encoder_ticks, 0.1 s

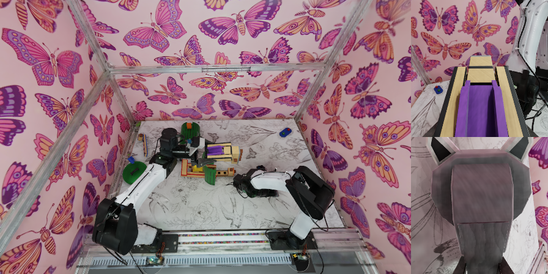R joints 44 102 50 -65 47 61, 220 -262 49, 28 -74 -61, -20 -67 72, 28. L joints -19 80 57 13 72 23, 275 40 309, -3 -100 -5, -98 4 -22, 66. Camera -105 73 888, 62 0 -78, -2 -100 -1
2553,3209,2617,1307,2587,2739,28,1831,2959,2692,2192,2867,2310,66

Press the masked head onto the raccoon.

2597,3054,2675,1130,2577,2703,0,1831,2959,2692,2192,2867,2310,25
